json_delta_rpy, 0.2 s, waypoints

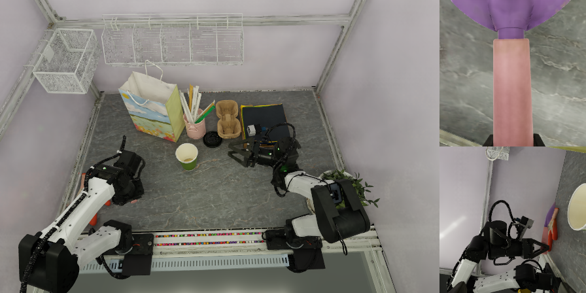R 260 -85 230, 24 97 3, 15 -1 -99, 70. L 155 282 92, 14 11 -98, 36 -93 -5, 26. Camera -174 -30 955, 53 -2 -85, -3 -100 0

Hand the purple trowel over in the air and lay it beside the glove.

{"right": {"position": {"x": 0.0, "y": 0.0, "z": 0.1}}, "left": {"position": {"x": 12.3, "y": -6.0, "z": -44.2}, "rotation": {"roll": -1.1, "pitch": -4.0, "yaw": 0.5}, "grip": 0.00}}
